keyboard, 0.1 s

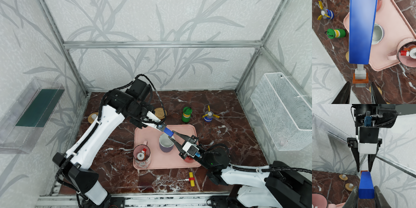R 71 606 332, -81 -32 50, 59 -45 66, 22. L -28 599 406, 37 88 28, -52 45 -73, 32. Camera 889, 0 77 64, 100 0 0

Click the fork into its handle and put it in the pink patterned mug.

R> x22 L> a1 r1 w1
